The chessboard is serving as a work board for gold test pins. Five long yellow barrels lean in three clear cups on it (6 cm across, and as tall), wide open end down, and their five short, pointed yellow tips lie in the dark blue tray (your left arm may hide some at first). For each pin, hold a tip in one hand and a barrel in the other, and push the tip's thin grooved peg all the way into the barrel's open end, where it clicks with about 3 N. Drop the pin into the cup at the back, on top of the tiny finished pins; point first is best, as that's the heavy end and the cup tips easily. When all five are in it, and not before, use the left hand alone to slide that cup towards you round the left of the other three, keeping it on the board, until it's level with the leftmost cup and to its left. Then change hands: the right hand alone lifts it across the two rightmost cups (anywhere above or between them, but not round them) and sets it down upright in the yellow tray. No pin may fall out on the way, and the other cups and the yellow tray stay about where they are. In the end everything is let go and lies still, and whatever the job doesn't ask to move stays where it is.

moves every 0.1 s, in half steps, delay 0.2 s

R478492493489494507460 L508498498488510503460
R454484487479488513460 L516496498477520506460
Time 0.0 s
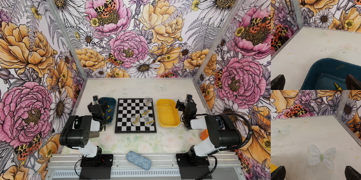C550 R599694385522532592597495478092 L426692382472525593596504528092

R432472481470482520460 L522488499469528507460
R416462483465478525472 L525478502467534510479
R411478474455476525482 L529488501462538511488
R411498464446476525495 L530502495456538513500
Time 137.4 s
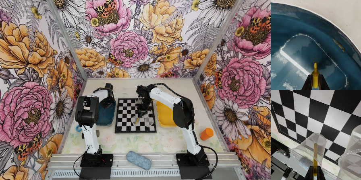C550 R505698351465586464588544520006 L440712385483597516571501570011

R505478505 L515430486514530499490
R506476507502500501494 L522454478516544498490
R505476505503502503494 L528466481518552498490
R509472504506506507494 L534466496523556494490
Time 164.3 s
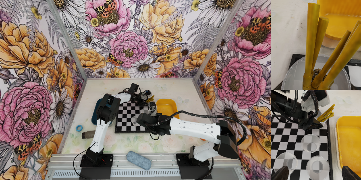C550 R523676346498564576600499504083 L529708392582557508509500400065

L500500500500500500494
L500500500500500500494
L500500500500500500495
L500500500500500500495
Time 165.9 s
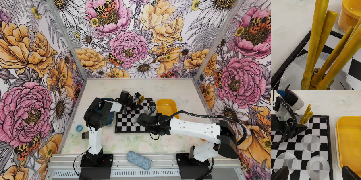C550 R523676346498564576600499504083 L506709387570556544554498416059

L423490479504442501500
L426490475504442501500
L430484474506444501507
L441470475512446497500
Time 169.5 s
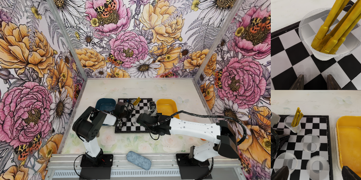C550 R523676346498564576600499504083 L489713376544562565584497446035

hold
hold
L500500500500500500507
hold
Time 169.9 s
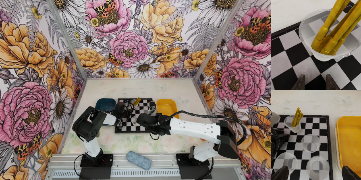C550 R523676346498564576600499504083 L489713376544562566584497446033

hold
L500502498500500500507
hold
hold
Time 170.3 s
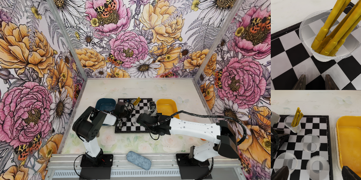C550 R523676346498564576600499504083 L489713376544562566584497446030

L500502500500500500507
hold
hold
L500502500500500500507
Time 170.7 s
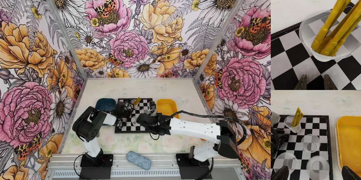C550 R523676346498564576600499504083 L489713376544562566584497446026

hold
hold
L500502500500500500507
hold
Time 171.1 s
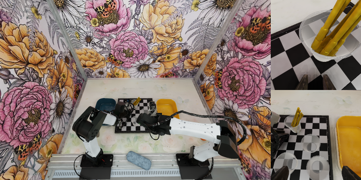C550 R523676346498564576600499504083 L489713376544562566584497446024

hold
L500502500500500500507
hold
hold
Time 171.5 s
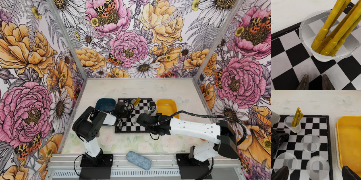C550 R523676346498564576600499504083 L489713376544562566584497446021

L500502498500500500507
hold
L500504498
L500504498498500500507
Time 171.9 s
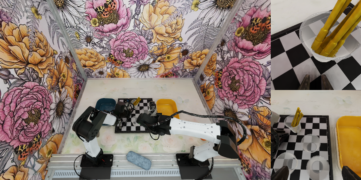C550 R523676346498564576600499504083 L489712376544561566584497446018

L499504496
L499504496
L499504496498500500507
L497504497
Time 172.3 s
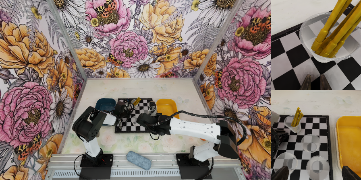C550 R523676346498564576600499504083 L489712376544561566584497446016

L497504497
L499504496498500500507
L499504496
L499504496
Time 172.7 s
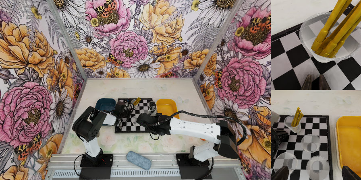C550 R523676346498564576600499504083 L489712376544561566584497446013

L497504497498500500507
L498504499
L500504498
L500504498498500500507
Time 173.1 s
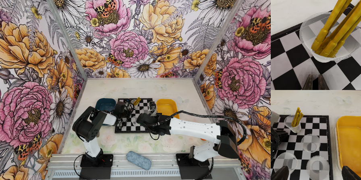C550 R523676346498564576600499504083 L489712376544561566584497446009

hold
hold
L500502500500500500507
hold
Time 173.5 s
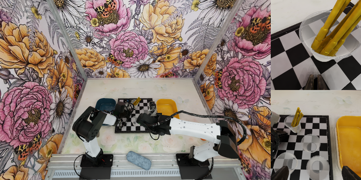C550 R523676346498564576600499504083 L489713376544562566584497446007

hold
L500500500500500500507
hold
hold
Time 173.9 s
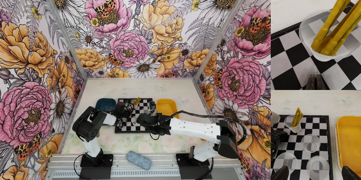C550 R523676346498564576600499504083 L489713376544562566584497446004

L500500500500500500507
hold
hold
L500500500500500500507
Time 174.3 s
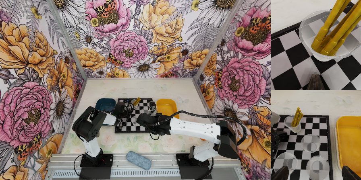C550 R523676346498564576600499504083 L489713376544562566584497446001

hold
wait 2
L500500500500500500540
L500500500500500500540
L500500500500500500540
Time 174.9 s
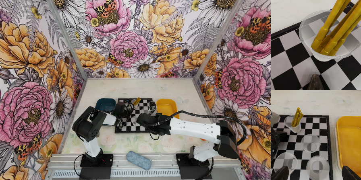C550 R523676346498564576600499504083 L489713376544562566584497446017

L500500500500500500540
L500500500500500500537
L500500500500500500518
hold
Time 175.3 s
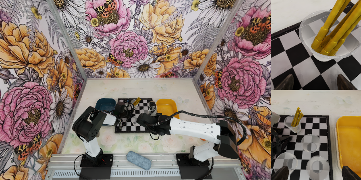C550 R523676346498564576600499504083 L489713376544562566584497446080

hold
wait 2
L510490508504514499500
L520478514508528498500
L534470523510540498500
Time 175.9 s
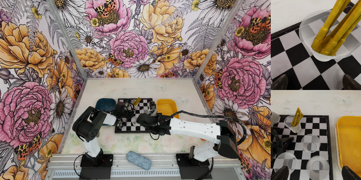C550 R523676346498564576600499504083 L489713376544562565584498446084

L543460533514546497500
L549464533512536497500
L545476526508526498500
L538488520504516499500
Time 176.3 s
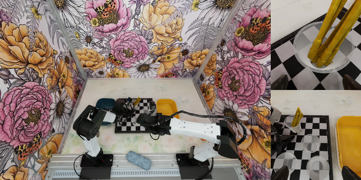C550 R523676346498564576600499504083 L493709380554558560574500433084

L526490514501510498500
L526488514501508498500
L528484514503508497500
L529484518503506497500
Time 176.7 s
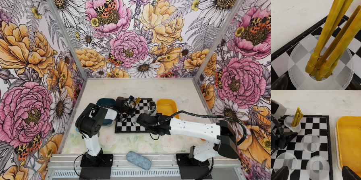C550 R523676346498564576600499504083 L495710382556559558572500431084

L529486518503506497500
L529486520503506497500
L525486517503504497500
L522484513
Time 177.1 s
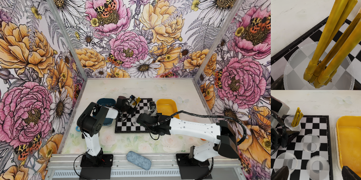C550 R523676346498564576600499504083 L497710384557558558571500430084

L516484508
L515484511
L513484509
L513484509
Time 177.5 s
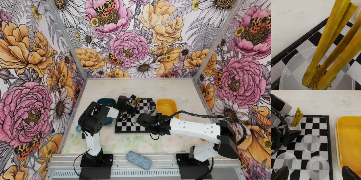C550 R523676346498564576600499504083 L498710385558558557571500429084

L512488507
L507492504
L504498501
hold
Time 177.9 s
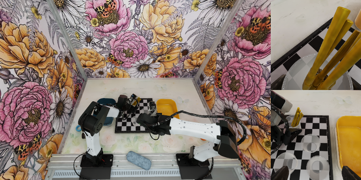C550 R523676346498564576600499504083 L500708386558557558570500429084

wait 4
L500500500500500500495
L500500500500500500495
L500500500500500500494
L500498500500500500494
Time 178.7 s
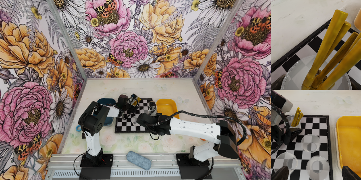C550 R523676346498564576600499504083 L500708386559557557570500429080

L500500500500500500494
L500500500500500500494
L500498500500500500494
L500498500500500500494
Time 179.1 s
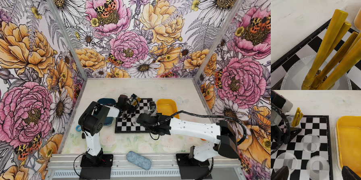C550 R523676346498564576600499504083 L500708386559557557570500429072

L500500500500500500494
L500498502500500500494
L500498502500500500494
L500498500500500500494
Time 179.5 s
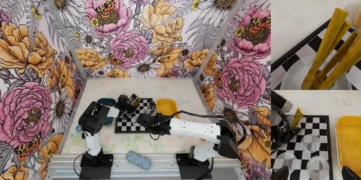C550 R523676346498564576600499504083 L500708386559557557570500429064

L500500500500500500494
L498500500500500500494
L498500500500500500495
L498500500500500500495
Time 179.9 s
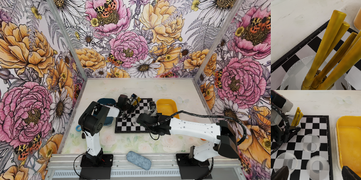C550 R523676346498564576600499504083 L500708386559557557570500428061

L480500501500484500507
L460502504500468500500
L441502494501454498500
L424502483500444500500
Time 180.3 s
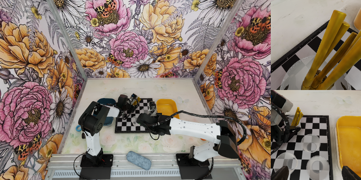C550 R523676346498564576600499504083 L500708386558557558572499430061

L416504469499440502500
L416506460499438502500
L422506451499442502500
L425506446498446500500
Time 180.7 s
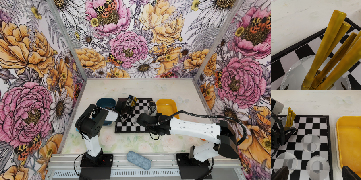C550 R523676346498564576600499504083 L492708382543556570586499448061

L430508441496450501500
L432508438497454503500
L438508433497458503500
L440508430497462505500
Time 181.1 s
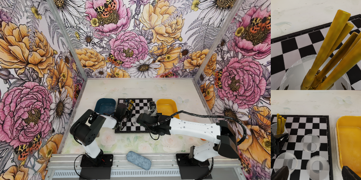C550 R523676346498564576600499504083 L485708373529557577594499466060

L444508429499466504500
L446508429499468504500
L449508432499470504500
L452508437499474504500
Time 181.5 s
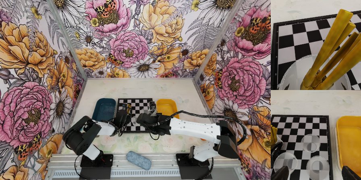C550 R523676346498564576600499504083 L481708363520558579597498477060

L452506448499476506500
L456506455501478506500
L460504462501480506500
L462504470503482505500
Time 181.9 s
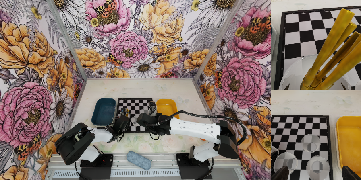C550 R523676346498564576600499504083 L479708354515558580599498483060

L463504474503484505500
L464504478503486505500
L466502477503486505500
L468502477503486505500
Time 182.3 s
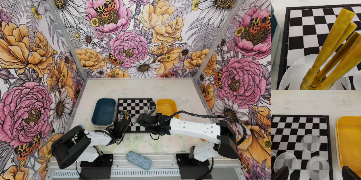C550 R523676346498564576600499504083 L478708350513558580599498486060

L469502481503488505500
L468502487503488505500
L468502493503488505500
L470502495504490507500
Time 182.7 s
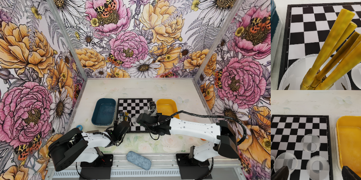C550 R523676346498564576600499504083 L478708348512559580599497487060

L470502495504490507500
L472502494504490507500
L477502497503492505500
L483502498503494505500
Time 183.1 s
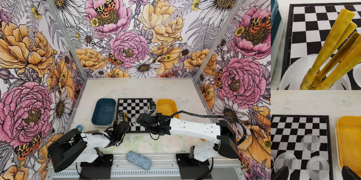C550 R523676346498564576600499504083 L476708347510558581599498489060

L488502501
L494502499
L496502499
hold
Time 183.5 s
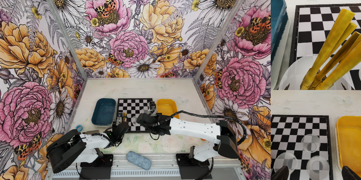C550 R523676346498564576600499504083 L474708347507557582600500492060

hold
hold
L502502500498502500515
L502502500498502500515
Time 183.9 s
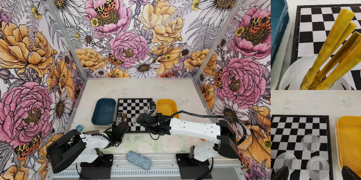C550 R523676346498564576600499504083 L474708347506557582600500492060

L502502500500502500510
hold
hold
L505498503
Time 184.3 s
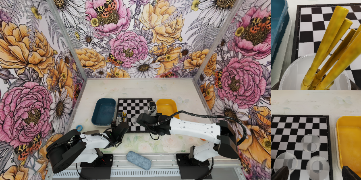C550 R523676346498564576600499504083 L473709347506557582600501492074

L488496476493498506500
L470496452487496515500
L462496443484494518500
L471472458490494511500
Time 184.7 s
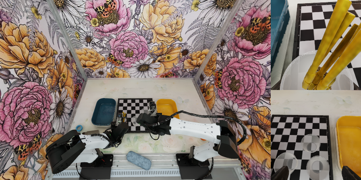C550 R523676346498564576600499504083 L473708344506559581600503491074

L485448473498494500500
L500420484505496488500
L502436491506496490500
L479442489497494497500
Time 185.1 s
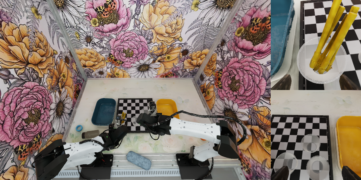C550 R523676346498564576600499504083 L472701339507559580599502490074

L459444485491494504500
L449426484486494503500
L459444485486496503500
R485502496 L450462487481500509500
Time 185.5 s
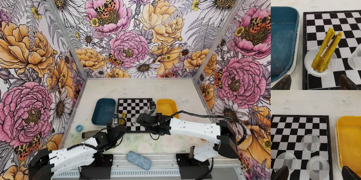C550 R523676346498564576600499504083 L468690338507557582600497493074

R469504491 L442472489478504511500
R456506488 L431460496479504507500
R462500489 L460460495484508502500
R454498488 L464470503484514502500
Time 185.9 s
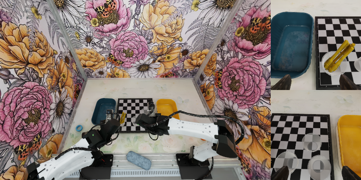C550 R519678345498565576600498505083 L457683339500562578600500500074

R445498486 L462482511482516502500
R428500482504504501500 L444478524482512502500
R447500486504504501500 L474476519487518499500
R451500485504506501500 L483472525489526497500
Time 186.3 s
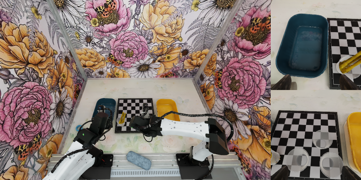C550 R510680342496566575600499506083 L444679341495567574600501506074

R447498486506506499500 L478472528489526497500
R432500483506506499500 L456466537489520497500
R451502485506504499500 L478468530495522495500
R458504488503504497500 L481468533497522495500
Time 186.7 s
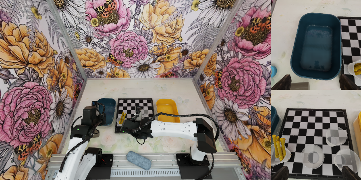C550 R499681340496566575600501505083 L435677345494573568600502506074

R458504488505506497500 L475468535497518495500
R439506486506504499500 L453456542497512495500
R451510485505504497500 L461460536501510496500
R458524489505504495500 L489472523501514496500
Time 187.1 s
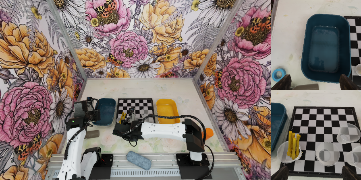C550 R489683338495566575600502505083 L426674350496577564600502504074

R458534496505504495500 L513478509505514495500
R452540499505504497500 L518478508505512495500
R467532498505502497500 L516480508505508495500
R477528499505502497500 L514480509505508495500
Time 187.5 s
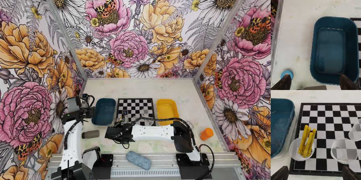C550 R480689336496566575600501504083 L423674352497578562600502502074

R484520504506502499500 L513478509507506494500
R481520507506502501500 L511482510505506495500
R483522506506502501500 L507492504503504495500
R483520508506502501500 L505498503
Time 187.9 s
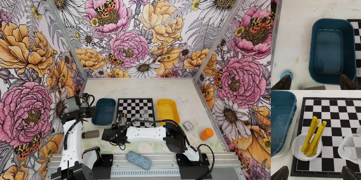C550 R477695336498566575600499504083 L424671353499577564600501500074

R485514508507502502500
R485510508507502502500
R487508507506502501500
R488510509506502501500
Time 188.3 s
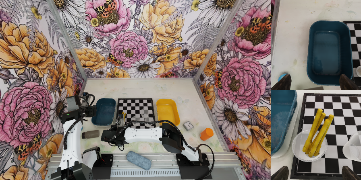C550 R476698337497566575600499504083 L425671353502577564600499498074

R490510509506502501500
R494504508506502501500
R496500507506502499500
R498496507506502499500
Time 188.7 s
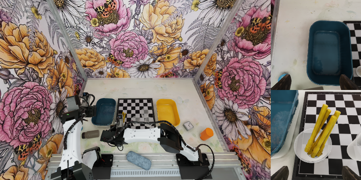C550 R474701337497566575600500504083 L425671353502577564600499498074

R499496506506502499500
R501498506506502499500
R501498506506502499500
R501498506
